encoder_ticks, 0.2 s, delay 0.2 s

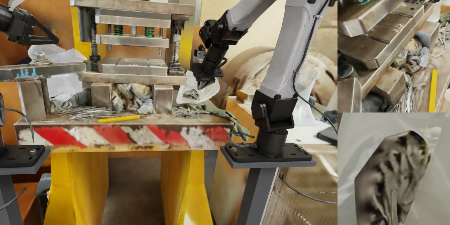R joints 14 84 48 -20 4 3, 352 -226 75, 54 9 -84, 17 -99 1, 6. L joints 21 38 44 -63 64 65, 175 221 232, 55 -75 -38, -83 -53 -16, 28. Camera -417 6 274, 92 -14 -37, -13 -99 6
2207,3008,2600,1819,2089,2081,6,2287,2477,2548,1328,2776,2789,28

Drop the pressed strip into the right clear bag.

2206,3003,2596,1851,2080,2077,0,2287,2477,2548,1328,2776,2789,29
